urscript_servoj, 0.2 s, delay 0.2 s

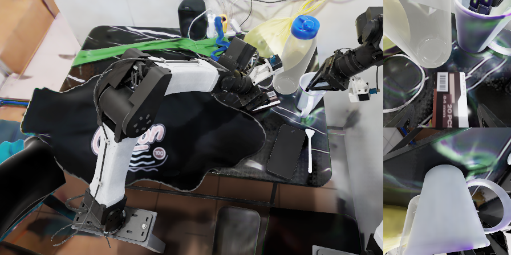R joints 5 130 112 -64 -30 112, 464 -175 95, 7 51 -86, -97 25 7, 27. L joints -32 124 83 -8 17 23, 439 -32 62, 39 -58 -72, -87 -50 -7, 77. Camera -81 10 727, 47 18 -86, 21 -97 -9
servoj([0.0882, 2.2757, 1.9573, -1.1171, -0.5269, 1.9575]) # right
rq_move(181) # right
servoj([-0.5541, 2.1598, 1.4537, -0.1417, 0.2906, 0.4017]) # left
rq_move(49) # left

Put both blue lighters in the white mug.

servoj([0.0928, 2.2740, 1.9482, -1.1110, -0.5266, 1.9628]) # right
rq_move(141) # right
rq_move(46) # left
